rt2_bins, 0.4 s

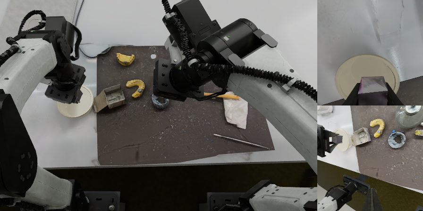R 238 8 195, 9 46 -88, 3 -89 -46, 0. L 294 258 58, 3 15 -99, 97 -26 -1, 35. Camera 3 6 698, 38 1 -93, 1 -100 -1

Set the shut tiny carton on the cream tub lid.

0 128 128 128 128 128 128 255 128 128 128 128 129 126 53
